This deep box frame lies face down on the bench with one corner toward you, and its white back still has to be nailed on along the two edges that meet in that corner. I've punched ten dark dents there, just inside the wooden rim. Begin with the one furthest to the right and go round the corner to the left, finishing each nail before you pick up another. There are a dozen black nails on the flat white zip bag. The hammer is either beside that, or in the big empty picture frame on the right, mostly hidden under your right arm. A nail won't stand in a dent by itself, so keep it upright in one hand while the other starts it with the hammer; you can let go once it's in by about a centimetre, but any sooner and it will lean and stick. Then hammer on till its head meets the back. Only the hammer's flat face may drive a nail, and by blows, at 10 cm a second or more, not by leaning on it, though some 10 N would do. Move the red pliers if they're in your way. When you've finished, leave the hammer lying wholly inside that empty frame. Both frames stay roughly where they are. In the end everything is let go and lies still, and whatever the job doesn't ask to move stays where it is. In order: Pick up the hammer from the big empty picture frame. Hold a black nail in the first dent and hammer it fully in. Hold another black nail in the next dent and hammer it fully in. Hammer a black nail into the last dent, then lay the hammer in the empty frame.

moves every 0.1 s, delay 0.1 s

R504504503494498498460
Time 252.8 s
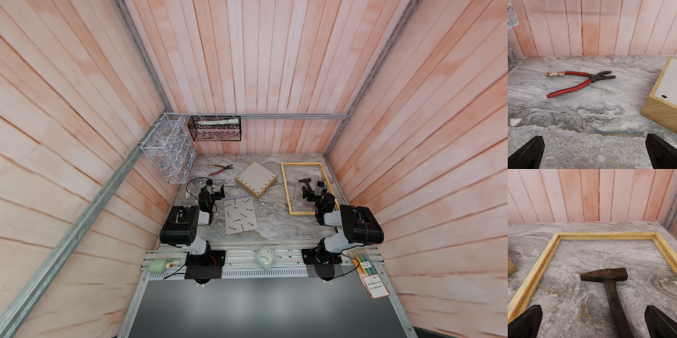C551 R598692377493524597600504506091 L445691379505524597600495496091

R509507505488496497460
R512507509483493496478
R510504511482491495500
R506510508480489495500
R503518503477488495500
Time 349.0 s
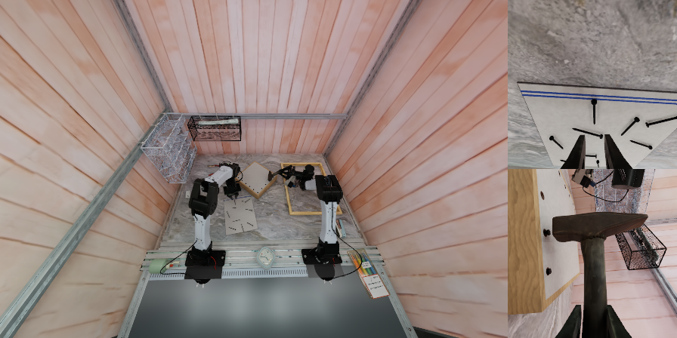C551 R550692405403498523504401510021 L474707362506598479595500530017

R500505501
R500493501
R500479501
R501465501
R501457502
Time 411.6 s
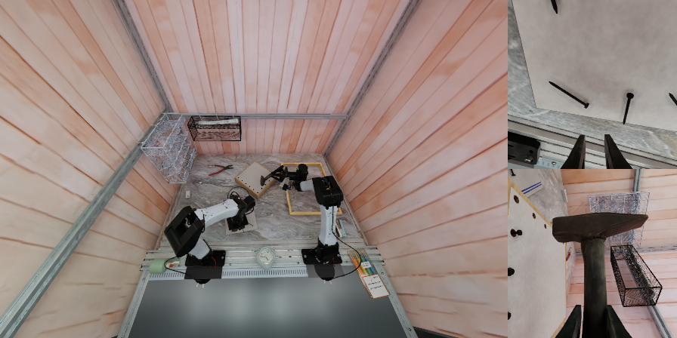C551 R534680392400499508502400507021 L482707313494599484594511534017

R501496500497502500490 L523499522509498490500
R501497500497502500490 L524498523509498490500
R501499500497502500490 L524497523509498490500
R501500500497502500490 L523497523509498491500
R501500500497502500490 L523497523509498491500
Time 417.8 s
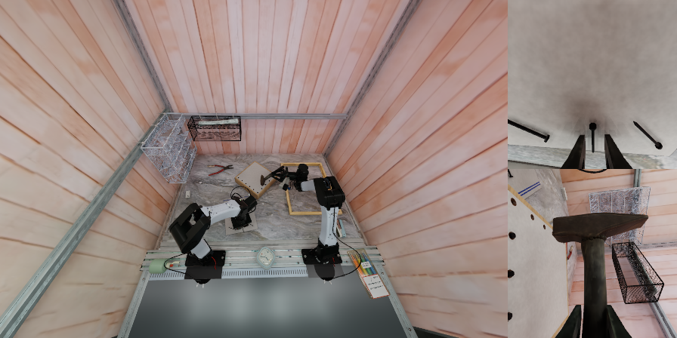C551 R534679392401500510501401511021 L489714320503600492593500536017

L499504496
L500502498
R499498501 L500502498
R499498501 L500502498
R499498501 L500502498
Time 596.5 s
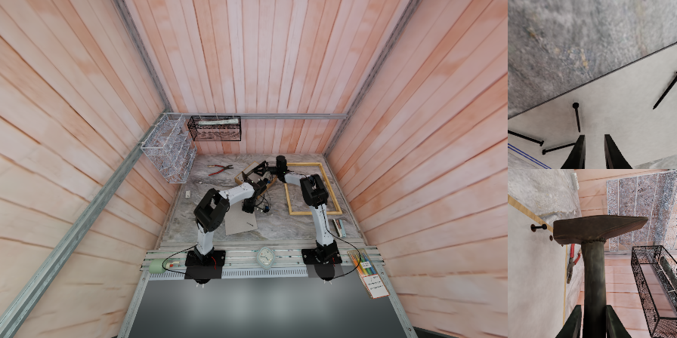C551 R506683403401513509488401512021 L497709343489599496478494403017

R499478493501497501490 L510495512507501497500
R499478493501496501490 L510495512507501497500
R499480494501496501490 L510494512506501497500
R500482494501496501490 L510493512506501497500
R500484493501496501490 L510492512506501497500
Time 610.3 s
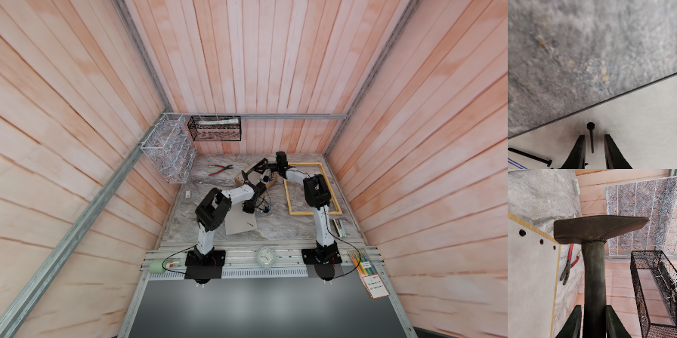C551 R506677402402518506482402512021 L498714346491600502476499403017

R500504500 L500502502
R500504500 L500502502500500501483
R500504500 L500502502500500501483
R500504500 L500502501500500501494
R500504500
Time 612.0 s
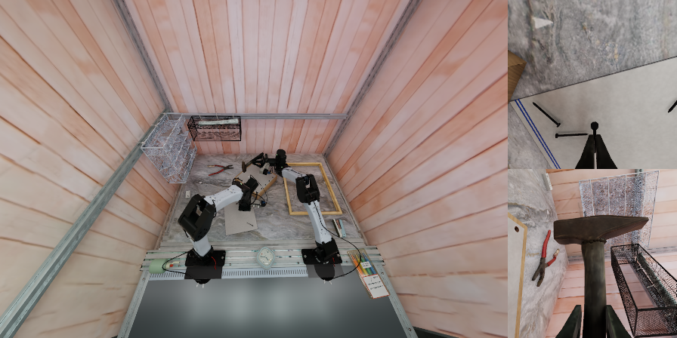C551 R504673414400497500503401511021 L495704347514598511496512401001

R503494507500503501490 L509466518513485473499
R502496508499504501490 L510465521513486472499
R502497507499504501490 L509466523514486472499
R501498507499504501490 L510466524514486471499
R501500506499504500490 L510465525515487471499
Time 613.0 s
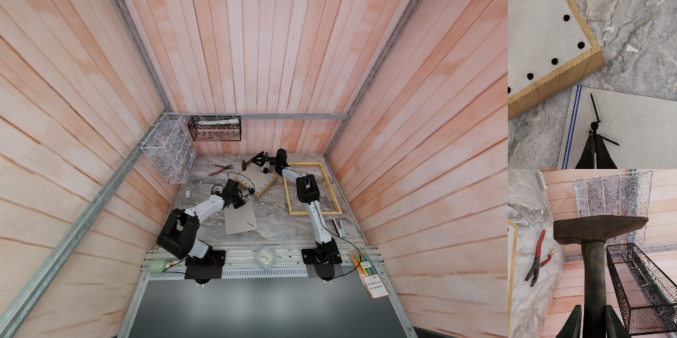C551 R504671416400496502504401511021 L491699359547578542543521412001

L509454530519487470499
L508451530520487470499
L507449531521487470499
L506448530521487470499
L506447530522487470499
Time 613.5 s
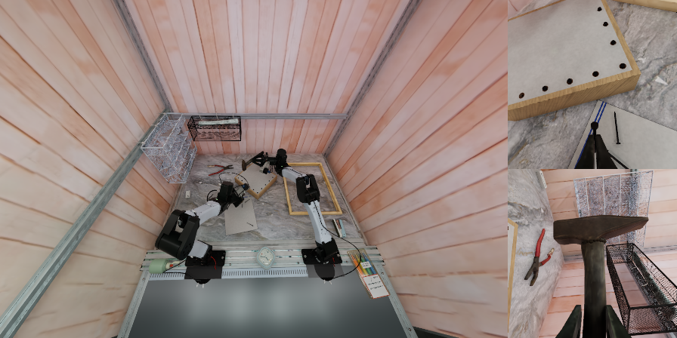C551 R504671416400496502504401510021 L490695367555559560564517425001

L505450530521487471499
L503452529520487471499
L500450530521486472499
L497448530522485472499
L496446529522484472499
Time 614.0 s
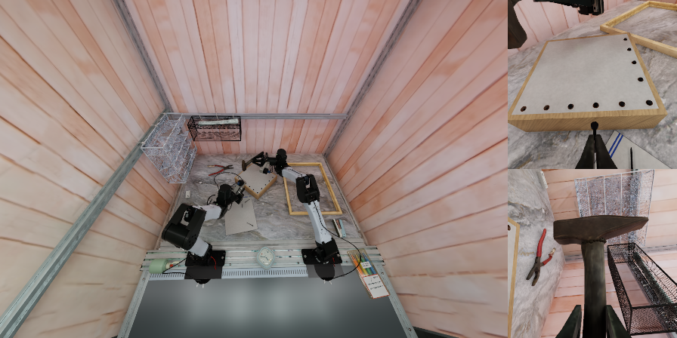C551 R504672416400496502504401511021 L490693375555537574579506438001

L495445527520488477499
L495444526518492483499
L495445525516496488499
L496447526514498491499
L497451525513499493499
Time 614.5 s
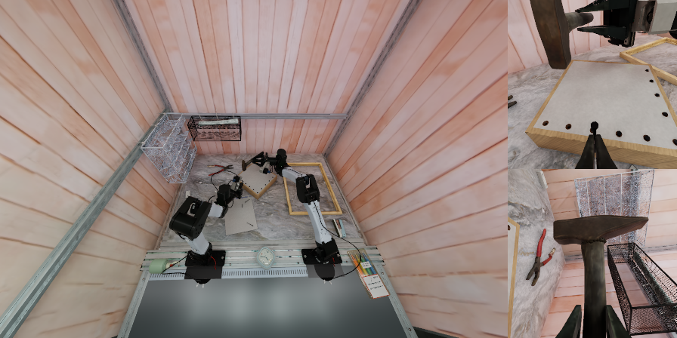C551 R504672416400496502504401511021 L487687384550523583586499449001

L499457522511501494499
L500463521509502495499
L500467521507502496499
L501474518507503496499
L502480514507503497499
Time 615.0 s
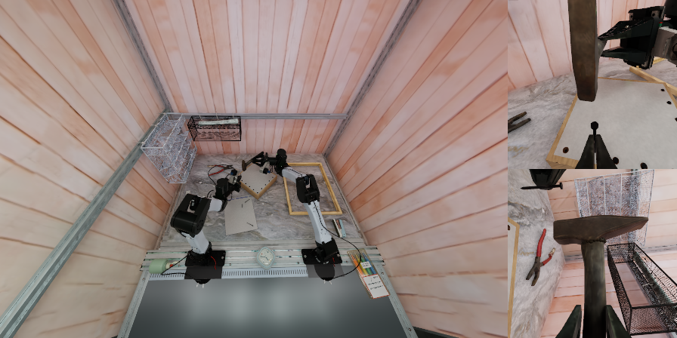C551 R504672416400496502504401511021 L485682392549519585587499450001

L504485509507503497499
L505482505508503497499
L506477504511502496499
L506474505512502496499
L505477504512502496499
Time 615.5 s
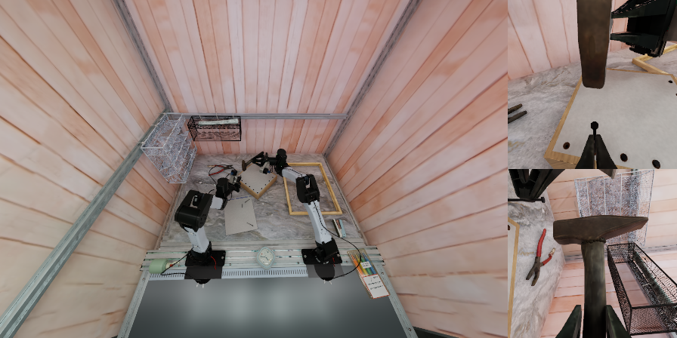C551 R504672416400496502504401511021 L484689393550524584586498449001

L505479503512502496499
L505478503512502496499
L504475502511502496499
L504475501511502496499
L504475501511502496499
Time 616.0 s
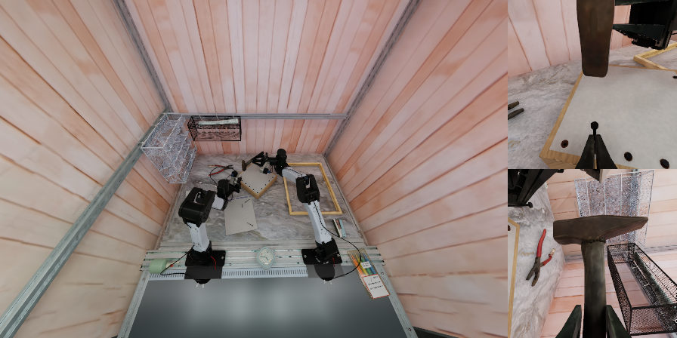C551 R504672416400496502504401511021 L484692394550522584586498449001

L504478501510502496499
L504481501510502496499
L504477501510501496499
L504474501510501496499
L504470502510501496499
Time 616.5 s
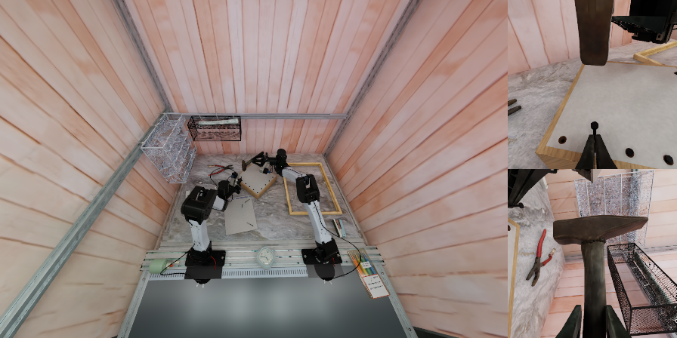C551 R504672416400496501504401511021 L484695394550522584586498449001

L504470502510501496499
L504470502510501496499
L504470502510501496499
L504472502509501497499
L503477501508501498499
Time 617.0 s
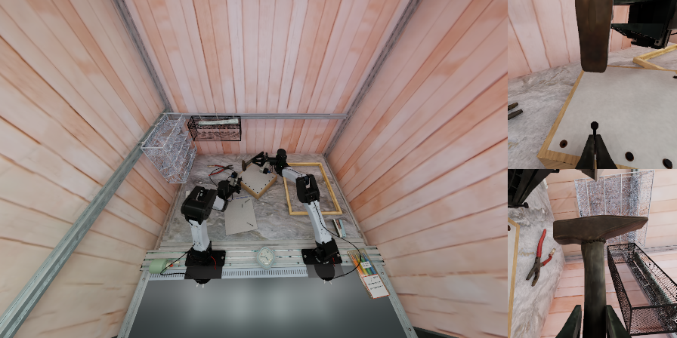C551 R504672416400496501504401511021 L485692394550518584586499449001

L502481500506501498499
L502484500505501499499
L501490500
L501497500
hold
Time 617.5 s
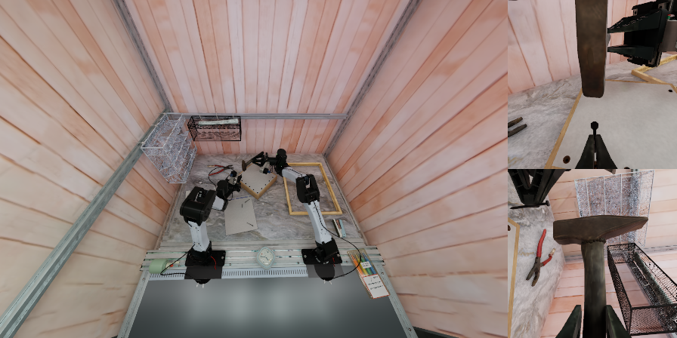C551 R504672416400496501504401511021 L485687394551512585586500448001

L501503500
L500503500
L500503500
L500503500
L500503500
L500503500
L499503500
L500503500
R497498495 L500510500498500501499
R495497491 L500517500497500501499
R495497491 L499517501497500501499
R496496489 L499521500497500501499
R494490488 L500520500
R493485487502502501490 L501519500
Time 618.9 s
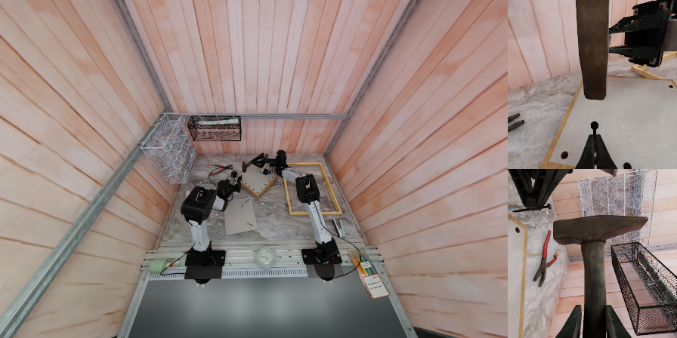C551 R504676414400498502502401515021 L485691394551515585586499448001

R493478488504502502490 L500515500
R493472487505502502490 L500513500
R494468488507501503490 L500511500
R495467487507501503490 L500513499
R495469487507501502490 L500515499
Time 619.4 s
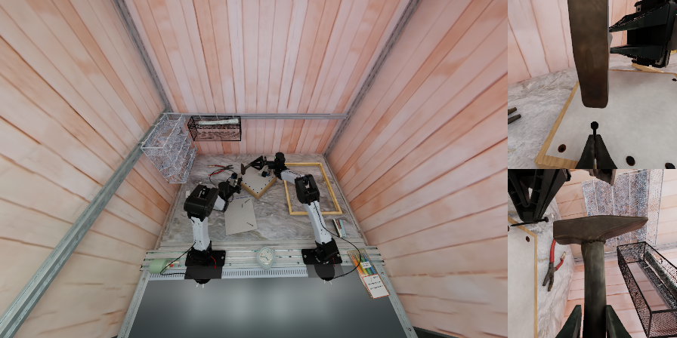C551 R502678412400499502502402517021 L485694394551515584586499448001

R496472488506501502490 L500512499
R496474490506501502490 L500509499
R497475492506501502490 L499506499
R498476493506501502490 L499507499
R499476493506501502490 L499507499
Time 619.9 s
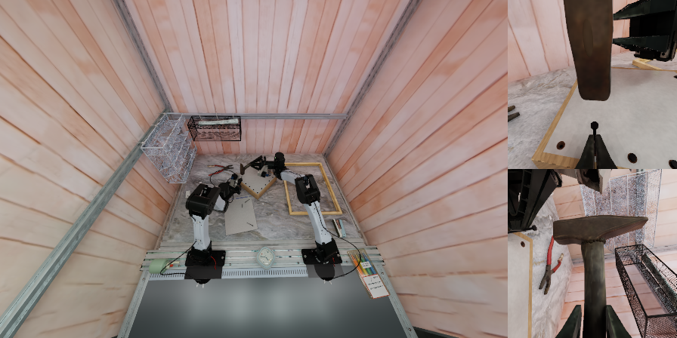C551 R501676411400499502502401517021 L485695394551514585586499448001

R499476493506501502490 L500507499
R498477494506501502490 L500507499
R498480496505500502490 L500505499
R499489498503500501490 L500505499
L500505499
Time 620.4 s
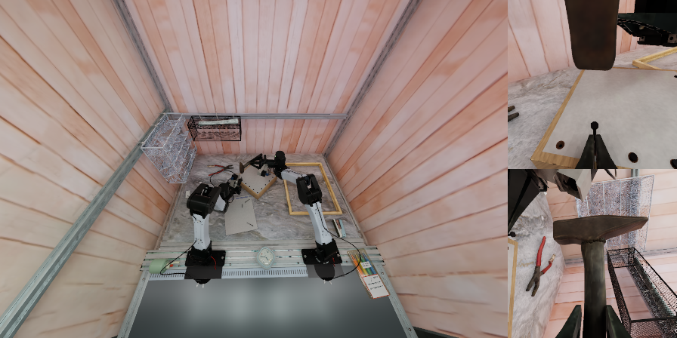C551 R500668409400496503504401510021 L485696395551513585585500448001

R501507502 L499505499
R501508502 L499505499
R501508502 L500505499
R501508502 L500505498
R501508502 L500504499
R501507502 L499504499
R501507502 L500504499
R500507501 L500504499
R500507501 L500504499
R500506501 L500504499
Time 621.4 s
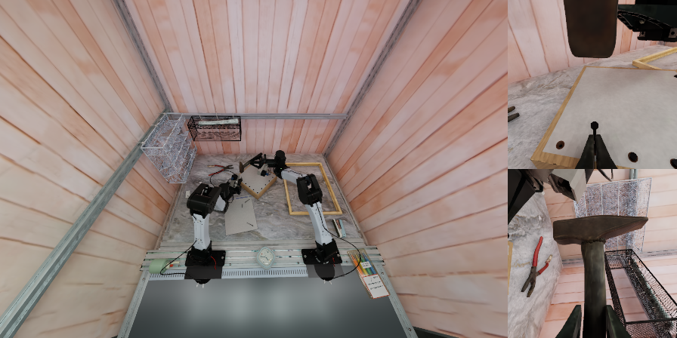C551 R500668409400496503504401510021 L485696394552513585585500448001

R500506501 L499504499
R500505501 L500504499
R498508500 L499506499
R497510499 L500508499
R497525499 L499509499
R498539500 L500510498
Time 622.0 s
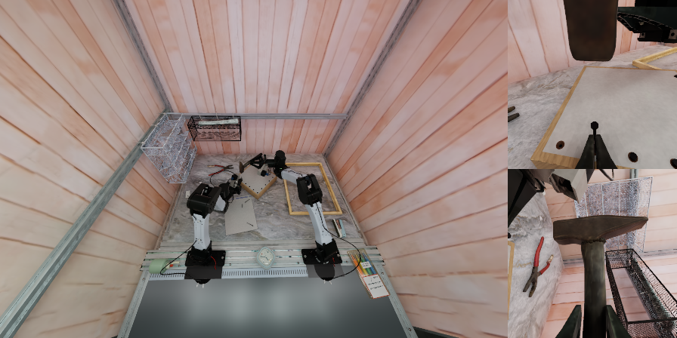C551 R500670409400497503503401511021 L485696394552513585585500448001

R498550501 L500511499
R498555500 L500511499497500501499
R498552500 L499511499497500501499
R498545499504500501490 L499511499496500501499
R499525499 L500509499497500501499
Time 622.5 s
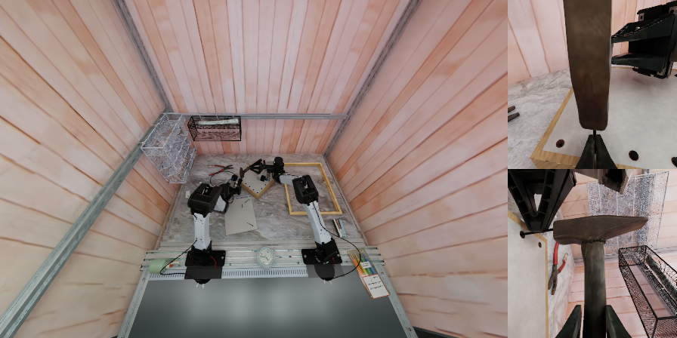C551 R500683409400496503504401512021 L485697394551512585586501448001

R498510499 L500509499497500501499
R498498499496500497490 L500509499497500501499
R498483499496500497490 L499509499
R498469498497500497490 L500509499497500501499
R499456497 L500508499497500501499
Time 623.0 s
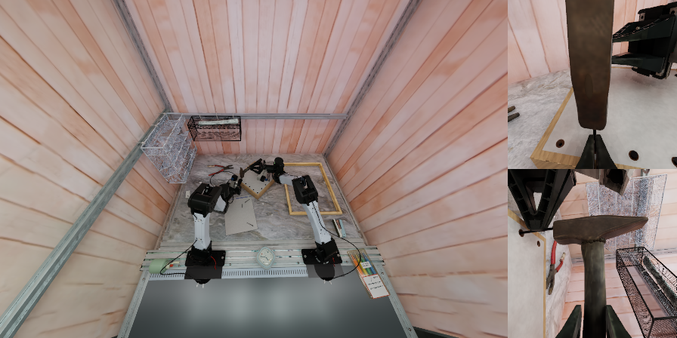C551 R500683409400497504503401513021 L485697394551512585585501448001

R499471497 L500508499497500500499
R499489497504500501490 L499508499497500500499
R499509497504499502490 L500508499497500500499
R498525497504499501490 L500508499496500500499
R498538498504499501490 L500508499496500500499
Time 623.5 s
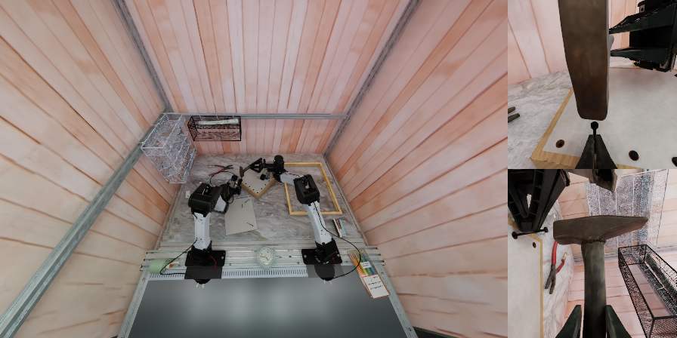C551 R500681409400498504502401514021 L485697394551511585585501448001

R498549498 L500508499496500500499
R498524498 L500506499
R498505498 L500502498
R498493498497499498490 L500502499
R498479497497499498490
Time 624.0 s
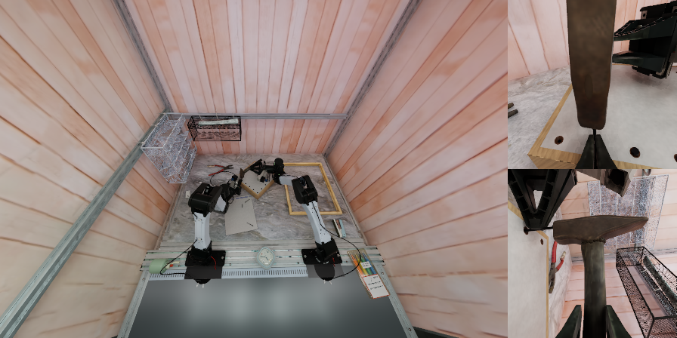C551 R500684409400495504505401509021 L485698394551513585585500448001

R498465497497499498490
R499451497
R499467496
R499485496505499501490
R498506497506499502490
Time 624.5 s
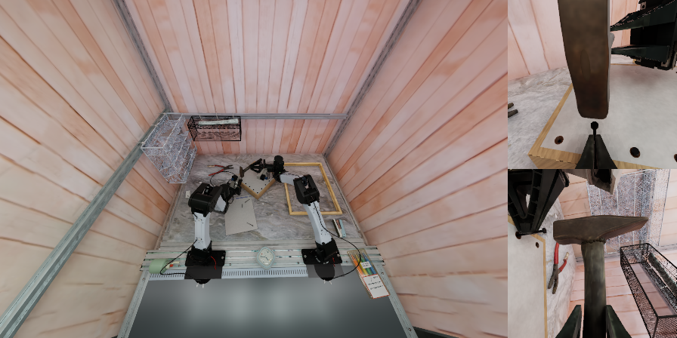C551 R500681409400499504502401516021 L485698394551513585585500448001

R498523497505499502490
R498536498504499502490
R498549498
R498523498
R498506497
